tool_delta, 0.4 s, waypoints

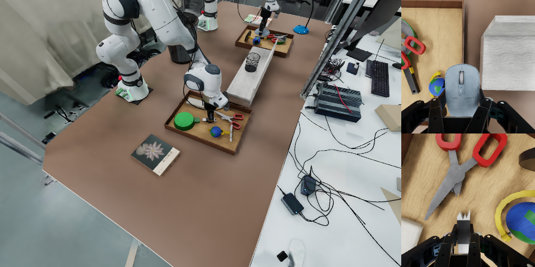R 46 846 691, 0 100 0, 5 0 -100, 25. L 459 708 1437, 1 100 -1, -42 0 -91, 61. Camera 866, -1 82 57, 100 1 0

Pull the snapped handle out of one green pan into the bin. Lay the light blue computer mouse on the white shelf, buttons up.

R500500500500500500476 L524558509501499501460
